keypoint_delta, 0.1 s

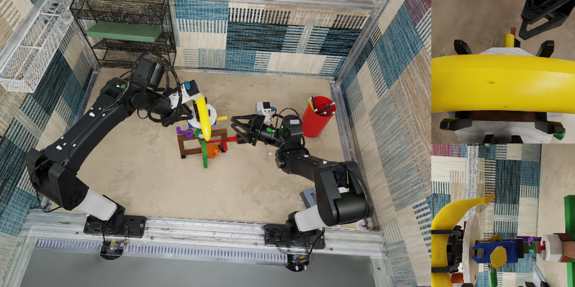R 80 726 491, -91 2 41, 3 100 2, 35. L -70 672 484, 68 71 20, 26 3 -97, 12. Camera 946, 2 87 49, 100 -2 0

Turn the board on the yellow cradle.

R500500500500496500500505500 L503499488494498534495499509
